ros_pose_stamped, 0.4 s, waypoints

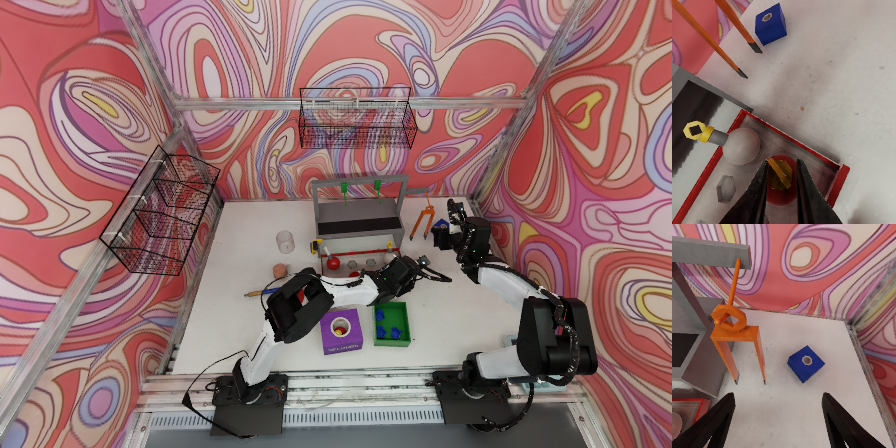R 432 -306 177, 90 1 -44, 6 -99 9, 73. L 324 -158 79, 64 -45 -63, -76 -53 -38, 25. Camera -140 69 891, 64 -1 -77, -2 -100 -1
right_pose: {position: {x: 0.4318, y: -0.3059, z: 0.1774}, orientation: {x: 0.848, y: 0.049, z: 0.528, w: 0.023}}
right_gripper: {position: 0.0729}
left_pose: {position: {x: 0.3235, y: -0.1584, z: 0.0793}, orientation: {x: 0.762, y: -0.482, z: 0.432, w: 0.024}}
left_gripper: {position: 0.0247}

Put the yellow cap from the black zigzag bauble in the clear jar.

right_pose: {position: {x: 0.4296, y: -0.3160, z: 0.1775}, orientation: {x: 0.847, y: 0.065, z: 0.528, w: 0.018}}
right_gripper: {position: 0.0741}
left_pose: {position: {x: 0.3249, y: -0.1606, z: 0.1138}, orientation: {x: 0.760, y: -0.479, z: 0.438, w: 0.028}}
left_gripper: {position: 0.0163}
